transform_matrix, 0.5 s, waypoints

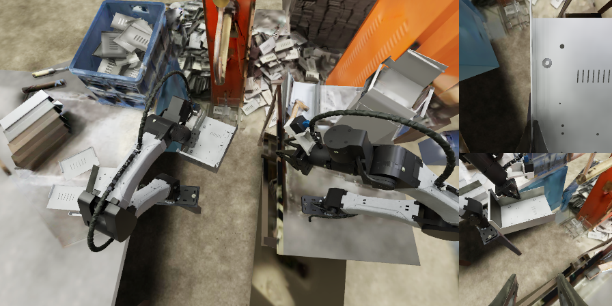R 113 -66 305, 39 69 -61, 84 -54 -8, 43. L 203 236 133, 34 -15 -93, -34 -94 3, 2. Camera -117 74 854, 35 2 -94, 7 -100 0
right matrix: 0.387 0.837 0.387 0.113 0.475 -0.540 0.694 -0.066 0.790 -0.085 -0.607 0.305; gripper: 0.043
left matrix: 0.880 -0.336 0.335 0.203 -0.303 -0.942 -0.148 0.236 0.365 0.028 -0.930 0.133; gripper: 0.002

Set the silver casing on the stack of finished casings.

right matrix: 0.195 0.935 0.297 0.092 0.449 -0.355 0.820 0.001 0.872 -0.027 -0.489 0.314; gripper: 0.042
left matrix: 0.911 -0.257 0.321 0.207 -0.244 -0.966 -0.082 0.178 0.331 -0.004 -0.944 0.172; gripper: 0.000
